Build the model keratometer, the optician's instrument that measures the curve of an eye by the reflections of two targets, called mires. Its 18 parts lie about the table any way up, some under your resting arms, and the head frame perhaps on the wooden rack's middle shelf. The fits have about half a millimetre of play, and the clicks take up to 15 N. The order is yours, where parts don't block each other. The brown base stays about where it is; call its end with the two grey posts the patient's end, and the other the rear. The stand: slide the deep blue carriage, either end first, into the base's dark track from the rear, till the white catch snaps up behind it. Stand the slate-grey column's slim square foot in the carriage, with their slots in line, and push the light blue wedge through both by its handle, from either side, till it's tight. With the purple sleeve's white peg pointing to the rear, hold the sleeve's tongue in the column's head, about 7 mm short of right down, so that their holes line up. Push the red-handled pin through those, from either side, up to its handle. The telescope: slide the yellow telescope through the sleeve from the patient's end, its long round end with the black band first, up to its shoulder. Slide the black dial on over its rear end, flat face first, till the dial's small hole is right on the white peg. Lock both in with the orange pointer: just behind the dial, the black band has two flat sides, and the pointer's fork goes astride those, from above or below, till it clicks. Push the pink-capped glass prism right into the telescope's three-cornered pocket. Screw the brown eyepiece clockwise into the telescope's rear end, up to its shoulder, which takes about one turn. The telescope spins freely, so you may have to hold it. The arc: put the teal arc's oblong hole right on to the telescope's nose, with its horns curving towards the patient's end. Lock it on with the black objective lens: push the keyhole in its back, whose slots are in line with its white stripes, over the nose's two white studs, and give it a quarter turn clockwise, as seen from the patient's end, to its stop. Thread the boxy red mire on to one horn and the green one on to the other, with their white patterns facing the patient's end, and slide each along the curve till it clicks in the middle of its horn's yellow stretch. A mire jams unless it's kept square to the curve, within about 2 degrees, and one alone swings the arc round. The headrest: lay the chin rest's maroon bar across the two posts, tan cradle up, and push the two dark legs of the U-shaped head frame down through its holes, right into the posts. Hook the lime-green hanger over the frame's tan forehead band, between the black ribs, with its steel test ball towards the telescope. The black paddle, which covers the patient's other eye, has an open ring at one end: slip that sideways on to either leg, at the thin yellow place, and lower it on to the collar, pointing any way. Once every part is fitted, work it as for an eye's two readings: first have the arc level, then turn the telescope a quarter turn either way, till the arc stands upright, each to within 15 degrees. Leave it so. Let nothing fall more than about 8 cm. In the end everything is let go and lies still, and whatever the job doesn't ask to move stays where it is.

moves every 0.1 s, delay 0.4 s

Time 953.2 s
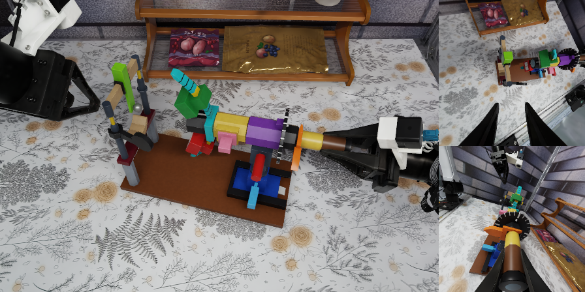C553 R539602327404505527523464590023 L457582327539583540589477461044

R499498499453501513490
R500497500453502513490
R500497500452502513490
R500497500452502513490
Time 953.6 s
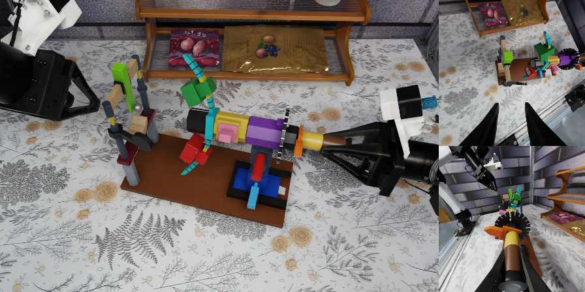C553 R539603327404504526527520594023 L457582327539583540589477461044

R500497501455502513490
R500497502459502512490
R500497502467501510490
R500497502475501507490
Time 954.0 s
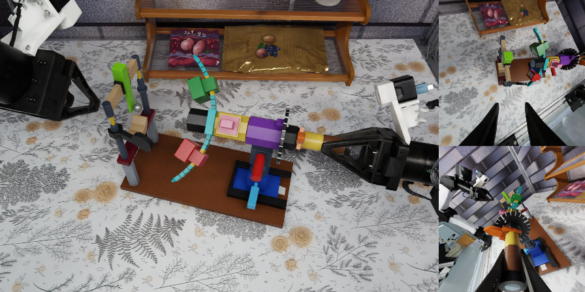C553 R539602326404505526523564574023 L457582327539583540589477461044

R500498502485500504490
R500498502493500502490
R501498503
R501498503
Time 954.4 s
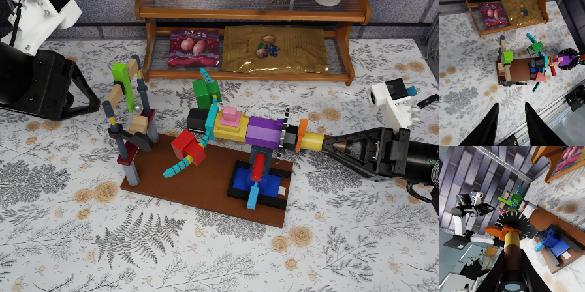C553 R539602326404504526516589543023 L457582327539583540589477461044

R500498503
R500498502
R500498503
R501498503
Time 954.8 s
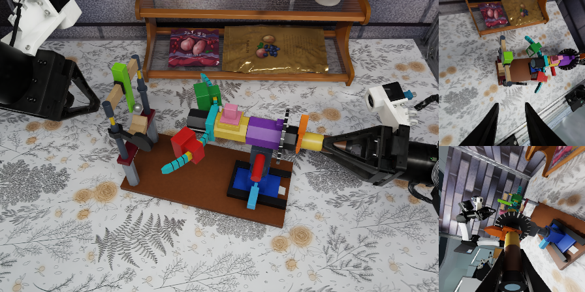C553 R539602326404505526513594530023 L457582327539583540589477461044

R500498502
R500498502
R500498502503500500490
R501498502
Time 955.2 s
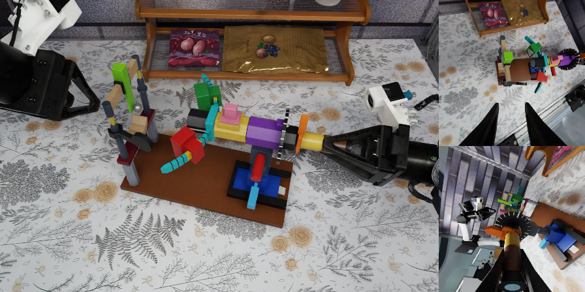C553 R539602326404505526512595529023 L457582327539583540589477461044

R501498502
hold
hold
hold
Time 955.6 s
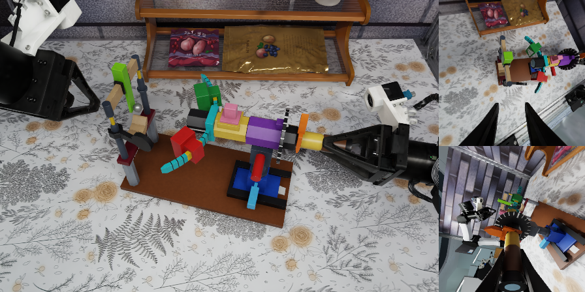C553 R539602326403504526512595529023 L457582327539583540589477461044

hold
hold
hold
hold
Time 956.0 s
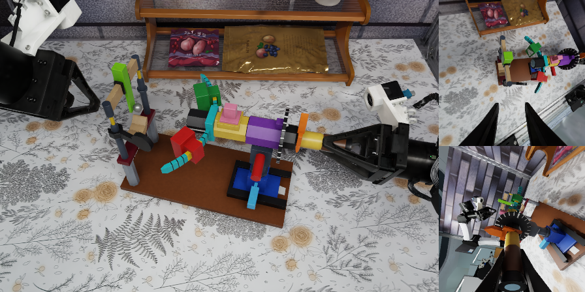C553 R539602326403504526512595530024 L457582327539583540589477461044

hold
hold
hold
hold
hold
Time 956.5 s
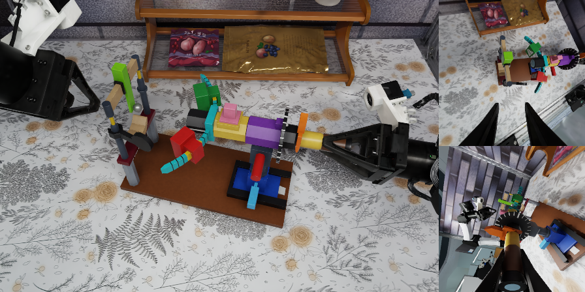C553 R539602326403504526512595530024 L457582327539583540589477461044

hold
hold
R500500500505500498490
R500500500510500497490
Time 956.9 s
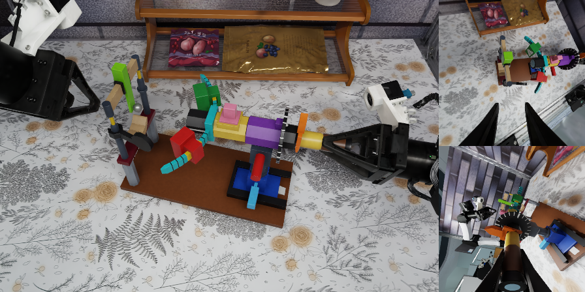C553 R539602326403504526512595530024 L457582327539583540589477461044

R500501500519499495490
R500500500525499493490
R500500500533499491490
R500500501539498489490
R500500501542498488490
R500500501544498488490
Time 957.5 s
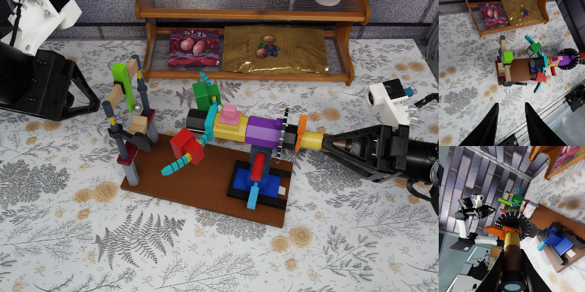C553 R539602326403504526514591539024 L457582327539583540589477461044

R500500501544498488490
R500500501545498488490
R500499501546498487490
R500499500546498487490
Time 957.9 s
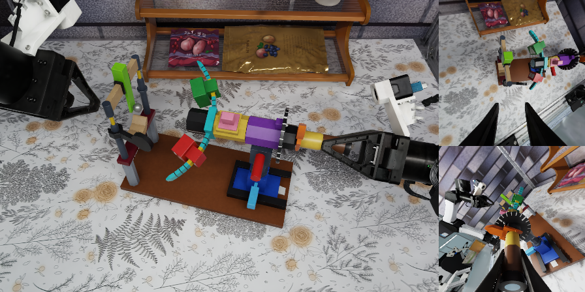C553 R539602326404504526521570568024 L457582327539583540589477461044

R500499500546498487490
R500499500545498488490
R500499500541498489490
R500499500539498489490
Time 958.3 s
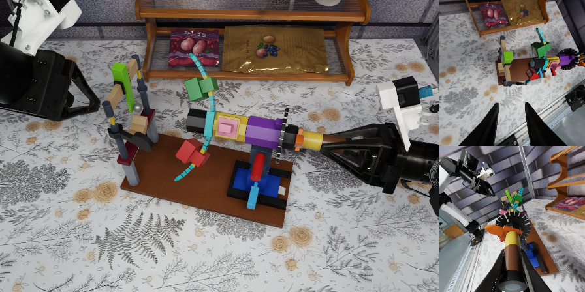C553 R539602326404504526526535590024 L457582327539583540589477461044

R500499500533498491490
R500499500527498492490
R500499500517498495490
R500499500510498497490
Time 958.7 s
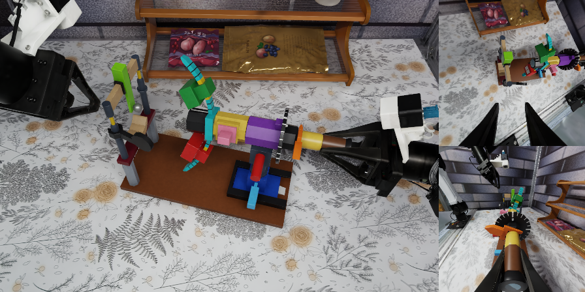C553 R539602327404504527527498596024 L457582327539583540589477461044

R500499500503499499490
hold
hold
hold
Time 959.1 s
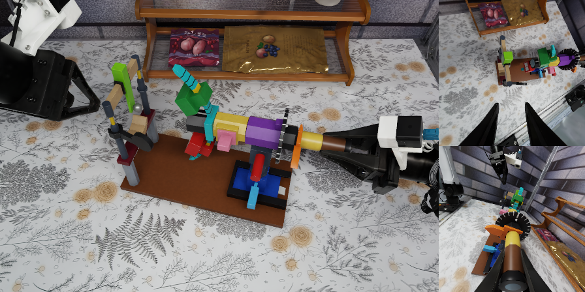C553 R539602327404504527524466591024 L457582327539583540589477461044

hold
hold
hold
hold
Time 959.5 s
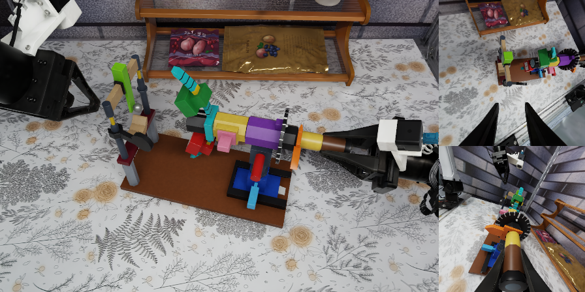C553 R539602327404504527523463590024 L457582327539583540589477461044

hold
hold
R500499499500499500538
R500499499500499500538
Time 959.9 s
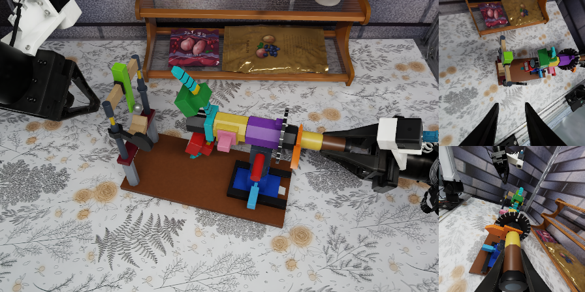C553 R539602327404504526523464590024 L457582327539583540589477461044

R500501499499499500530
R500511498495501501500
R500514498493501501500
R500514498493501501500
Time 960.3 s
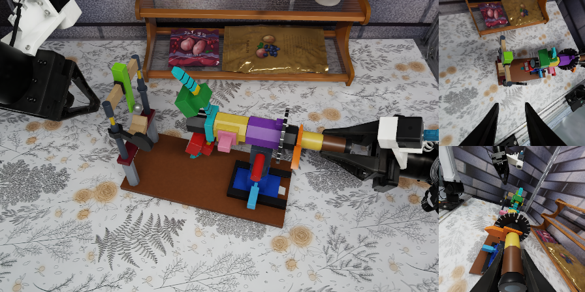C553 R539602327404504526523464590030 L457582327539583540589477461044

R500510499494501501500
R501507500495501500500
R501504501497501500500
R501502501
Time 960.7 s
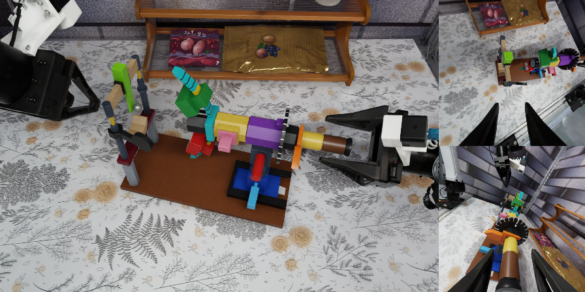C553 R539600327403503525521459589060 L457582327539583540589477461044

hold
R501499502
hold
hold
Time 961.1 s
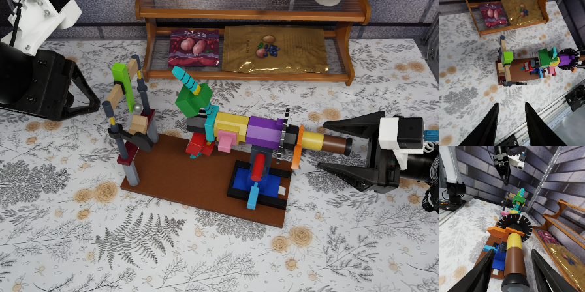C553 R539602326403504524521465591060 L457582327539583540589477461044

hold
hold
hold
hold
hold
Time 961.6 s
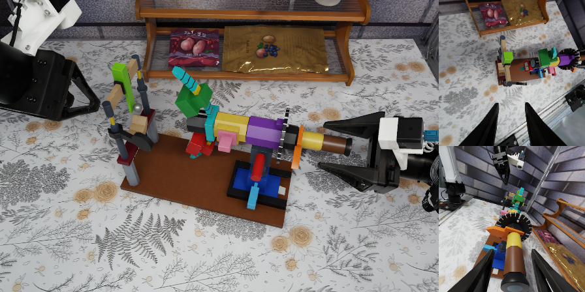C553 R539602326403504525522465591060 L457582327539583540589477461044

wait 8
R498490496 L500500500500500500540
R497480493 L500500500500500500540
R495467489499501500500 L500500500500500500533
R494462488497501500500 L500500500500500500512
R497468498490506500535 L500500500500500500507
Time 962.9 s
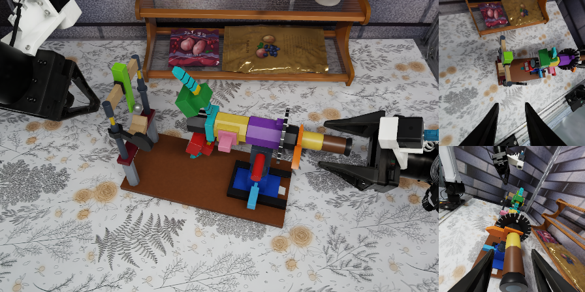C553 R539602327403504525522464591060 L457582327539583540589477461053

R501476510483511500535
R506486520478517499519
R510491526476521497500
R514495525477522495500
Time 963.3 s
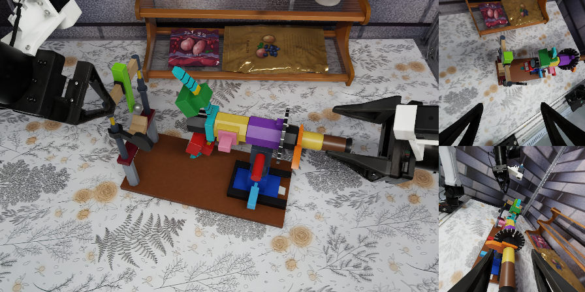C553 R538589324404504527523457587068 L457582327539583540589477461094

R517498525478523494500
R520503521480523492500
R521506518481523491500
R524507514482523490500
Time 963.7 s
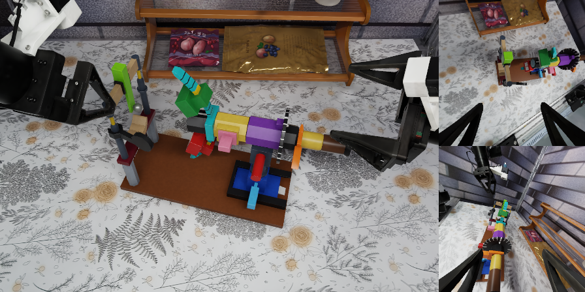C553 R540581329408508539534465587095 L457582327539583540589477461094

R525508511483522489500
R527510508483522488500
R529513505483521487500
R531516502482521487500
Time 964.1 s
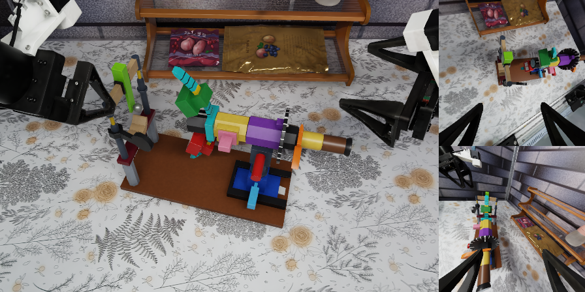C553 R545577336420522556551476583095 L457582327539583540589477461094

R532519499482520486500
R534523497481520486500
R535526495481519486500
R535527491480519486500
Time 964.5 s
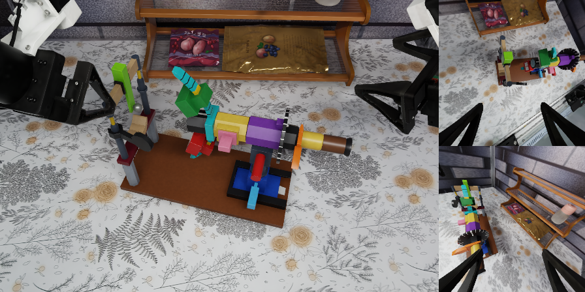C553 R553576339439540568567480572095 L457582327539583540589477461094

R535527489480518486500
R535525486480517485500
R535525484480517485500
R533523481481516485500
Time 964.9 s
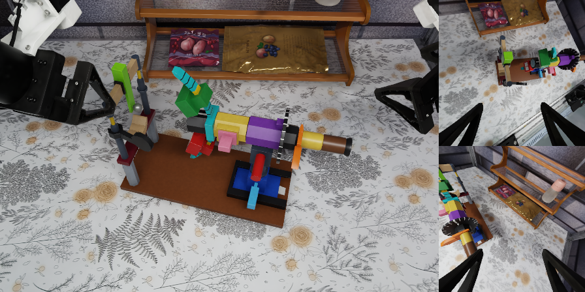C553 R563579338459558571577481561095 L457582327539583540589477461094

R530520481483514487500
R525517482485512489500
R517512489490508493500
R514509490492507494500
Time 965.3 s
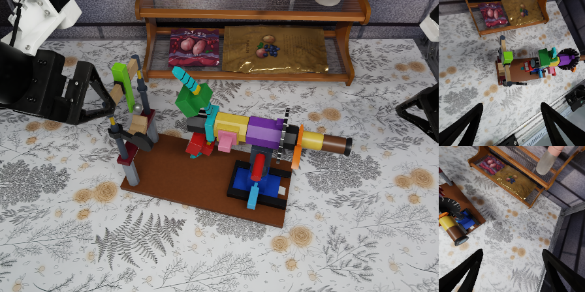C553 R572585335480574564584479551095 L457582327539583540589477461094

R512507492493506495500
R511505492493505495500
R510504493494505496500
R509504494494505496500
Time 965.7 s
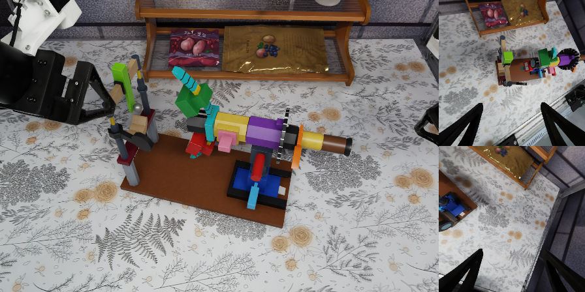C553 R579588330494583556586475545095 L457582327539583540589477461094

R509505494494505497500
R509505494494505497500
R507504496496504498500
R504504498497503499500
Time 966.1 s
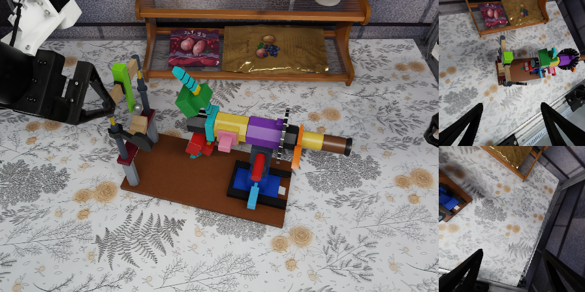C553 R582589327501586551586473543095 L457582327539583540589477461094

R502503500
R501502501
R501502502
R501502502
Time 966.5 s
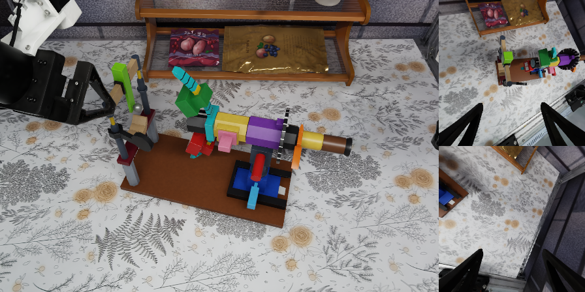C553 R584590325506588547586472542095 L457582327539583540589477461094

R500502502
hold
hold
hold
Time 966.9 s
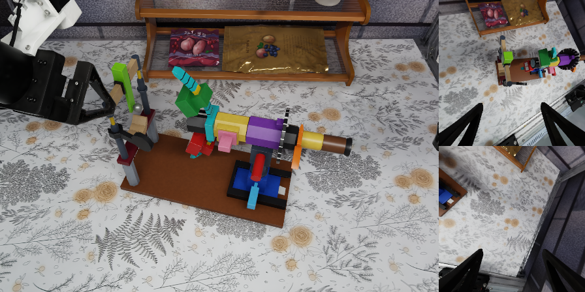C553 R584590324507588546586472541095 L457582327539583540589477461094

hold
hold
hold
hold
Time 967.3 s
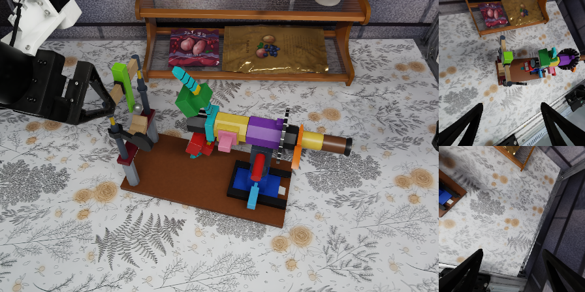C553 R584590325507589546587472541095 L457582327539583540589477461094

hold
hold
hold
hold
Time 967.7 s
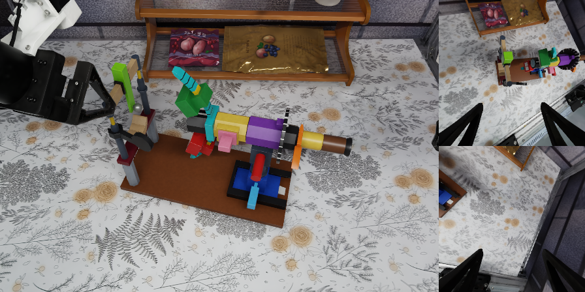C553 R584590325507589546587472540095 L457582327539583540589477461094

hold
hold
hold
hold
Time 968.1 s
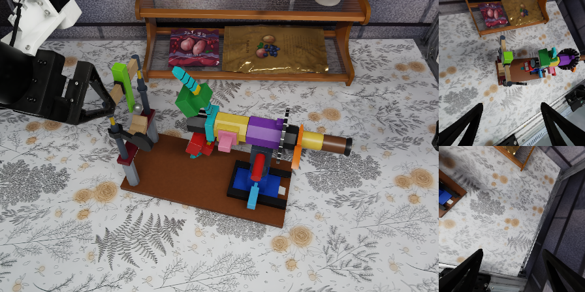C553 R584590325507589546587472540095 L457582327539583540589477461094

hold
hold
hold
hold
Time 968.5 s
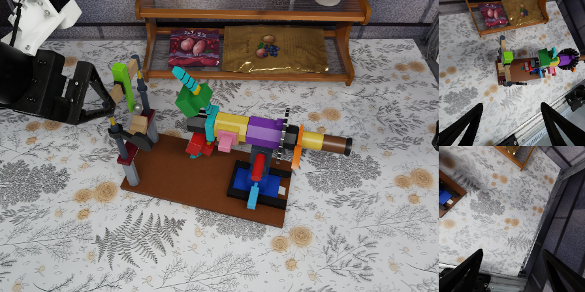C553 R584590325507589546587472540095 L457582327539583540589477461094

done
